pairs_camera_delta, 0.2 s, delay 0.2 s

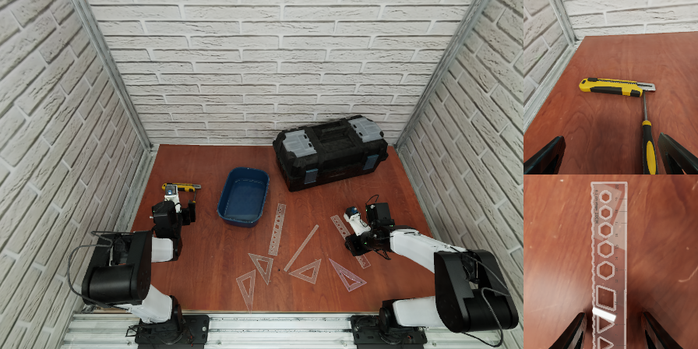R 324 238 913, -14 31 94, 93 -30 23, 49. L -306 107 932, -20 -42 89, 98 -5 20, 89. Camera 878, 0 -62 -78

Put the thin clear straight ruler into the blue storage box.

R: position x=-2 y=+10 z=+2 rotation rx=-0.8 ry=+0.2 rz=+0.0 grip=-1
